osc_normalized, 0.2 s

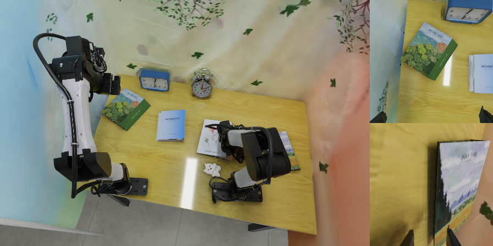R 171 -326 34, 13 -80 -58, 12 -57 81, 31. L 274 276 310, 45 1 -89, 1 -100 0, 92. Camera -199 -29 952, 48 2 -88, 5 -100 0

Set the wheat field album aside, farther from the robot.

[-0.003, 0.001, -0.001, 0.001, -0.008, -0.004, 0.35, 0.000, 0.000, 0.000, 0.000, 0.000, 0.000, -1.00]
